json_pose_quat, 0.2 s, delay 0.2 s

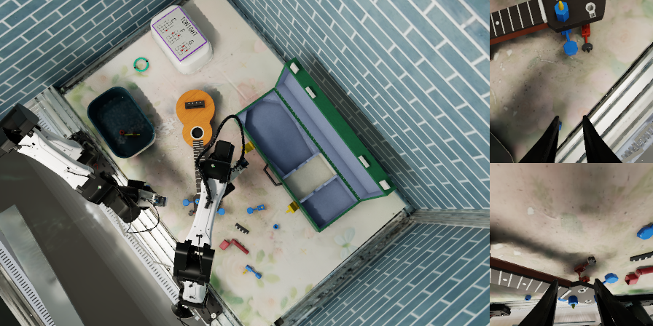R 284 -69 79, -12 -3 -99, -2 -100 4, 48. L 90 40 73, 32 -31 -90, -75 -67 -4, 33. Camera 307 -181 1269, 8 10 -99, 77 -64 0
{"right": {"position": [0.284, -0.069, 0.079], "rotation": [0.017, 0.998, -0.011, -0.061], "gripper": 0.048}, "left": {"position": [0.090, 0.040, 0.073], "rotation": [0.076, 0.887, -0.402, 0.213], "gripper": 0.033}}

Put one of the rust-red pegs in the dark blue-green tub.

{"right": {"position": [0.284, -0.111, 0.071], "rotation": [0.023, 0.939, -0.330, -0.094]}, "left": {"position": [0.114, -0.052, 0.060], "rotation": [0.107, 0.900, -0.290, 0.307], "gripper": 0.034}}
